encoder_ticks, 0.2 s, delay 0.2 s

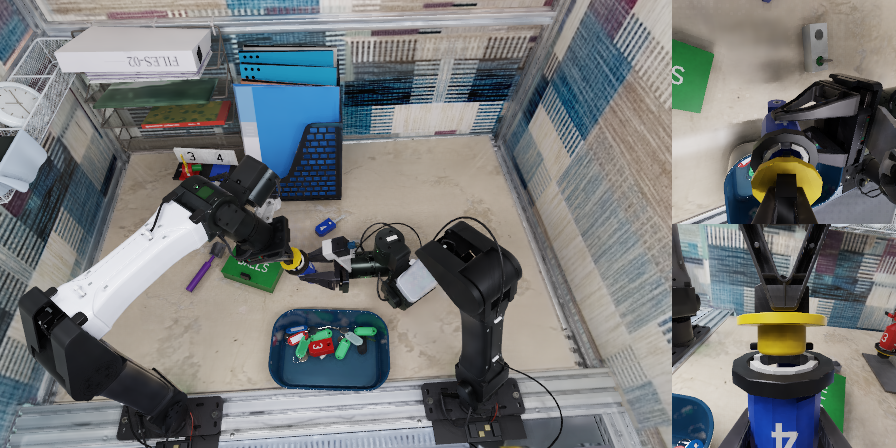R joints 33 110 33 78 -57 -6, 253 24 137, 0 100 0, 99 0 12, 40. L joints -39 88 87 -68 14 -40, 244 57 211, 10 -42 -90, -4 -91 42, 12. Camera -148 -19 889, 56 -3 -83, -6 -100 0
2418,3300,2427,2935,1401,1977,40,1606,3049,3037,1280,2211,1592,12

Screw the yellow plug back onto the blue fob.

2418,3300,2427,2935,1401,1977,0,1609,3048,3020,1298,2211,1593,0
